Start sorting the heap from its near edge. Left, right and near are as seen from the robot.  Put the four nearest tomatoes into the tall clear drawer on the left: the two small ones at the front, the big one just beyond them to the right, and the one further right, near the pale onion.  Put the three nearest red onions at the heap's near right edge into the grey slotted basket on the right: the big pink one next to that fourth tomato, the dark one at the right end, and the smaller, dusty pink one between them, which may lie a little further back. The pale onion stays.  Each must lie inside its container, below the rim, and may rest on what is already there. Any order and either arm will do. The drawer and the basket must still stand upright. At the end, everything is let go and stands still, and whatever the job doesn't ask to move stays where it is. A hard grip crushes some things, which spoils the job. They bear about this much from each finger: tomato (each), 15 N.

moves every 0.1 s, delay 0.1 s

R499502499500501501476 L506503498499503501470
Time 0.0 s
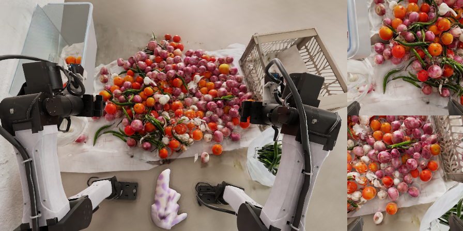C570 R568636305502589545600501494092 L430636313504589546600498495092

R499505498499502501476 L512507497497506501470
R498508497498503502488 L522512493495512503486
R498508497499504503500 L529515491494517504500
R497509496499506504500 L533517488493520505500
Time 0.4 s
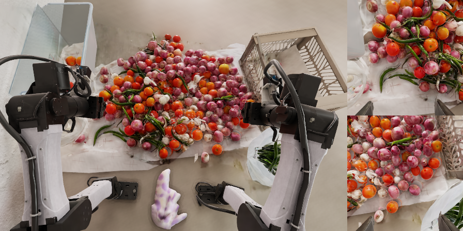C570 R568639305501590543600502493068 L435639312508591542599498487063

R496510495499507504500 L533516487494522506500
R494512494499508505500 L533516486494523507500
R493513493499509505500 L532516486495523507500
R492515493499509506500 L531516486495523507500
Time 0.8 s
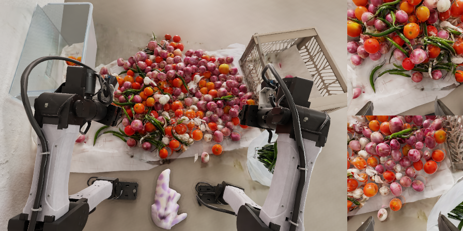C570 R567645303500592538599506487068 L448647308512595530593500464063

R492516493499510506500 L531516487496523507500
R492517493498510506500 L530516487495523508500
R491518493498510506500 L530518487495523508500
R491518493498510506500 L529519488494523508500
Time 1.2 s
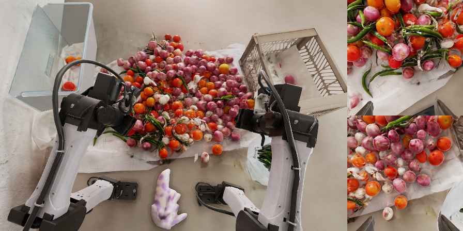C570 R565652301498594534597510478068 L460652303513597521581502441063

R491518492498511506500 L528520487494523508500
R491518493499511506500 L528519487495523509500
R491519493499511506500 L528519487495524509500
R490521493498511506500 L527519487495523509500
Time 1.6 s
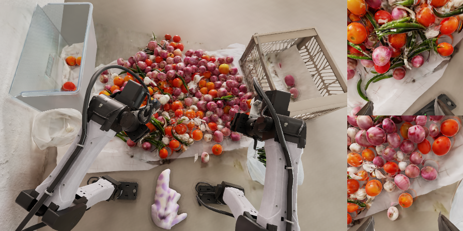C570 R563660298496595530594514467068 L471659298509599511563503423063

R490522493498511506500 L526520487495523509500
R490523493498511506500 L526520486495523510500
R490523493498511506500 L527520486495523510500
R489524494498511506500 L526521486495523510500
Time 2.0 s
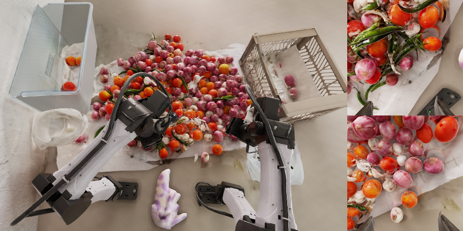C570 R561669295495596526589516457068 L481666292502600503542502409063

R489525495499511506500 L526521485496523510500
R490525497499509505500 L525523485496523510500
R491524498499508505500 L525524485496523510500
R492514500500506504500 L517517492498516507500
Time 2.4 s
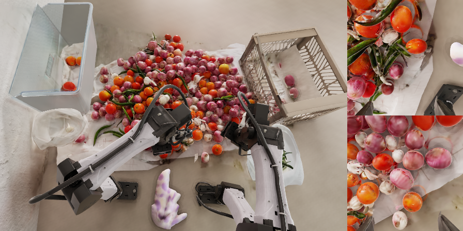C570 R559679294493597523584518449068 L490674285490599496518498402063

R493511500500504503500 L514517494500514505500
R494510503501503503500 L513517496501512504500
R494511503501502503500 L512520494499512506500
R494508502 L508517496499509505500
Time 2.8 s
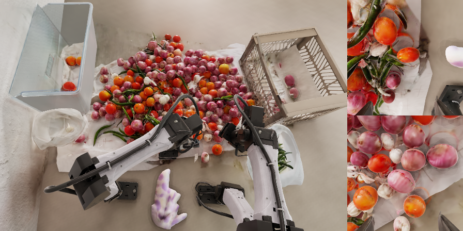C570 R558683294493597523581519445068 L494680282484599496504497400063

R495507502 L503515499500506503500
R495506502 L501513500501505501500
R495506503 L500513500501504501500
R495506502 L500511499501504501500
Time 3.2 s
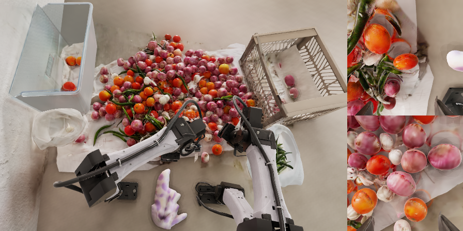C570 R558685294492597524581520445068 L495685281481598496500496400063

R495505503 L500510500501503501500
R495505502 L500510500500503501500
R496505503 L500510500
R496505502 L500509500
